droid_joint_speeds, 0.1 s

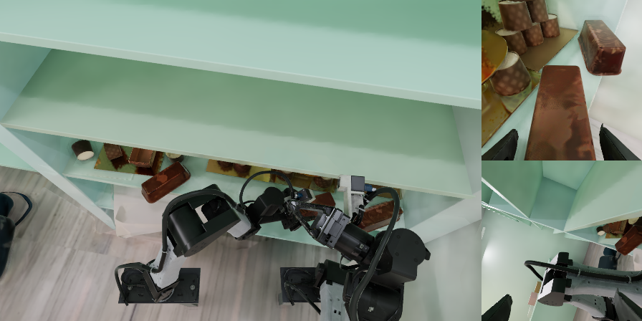R joints -19 17 49 -32 -75 71, 108 -95 379, 56 83 0, 28 -19 -94, 91. L joints -57 117 43 51 16 6, 230 -201 45, 26 -89 -37, -96 -29 1, 73. Camera -84 20 917, 48 -2 -88, 0 -100 2

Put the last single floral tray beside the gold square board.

[0.00, 0.00, 0.00, 0.00, 0.00, 0.00, 0.00, 0.00, 0.00, 0.00, 0.00, 0.00, 0.00, 0.22]
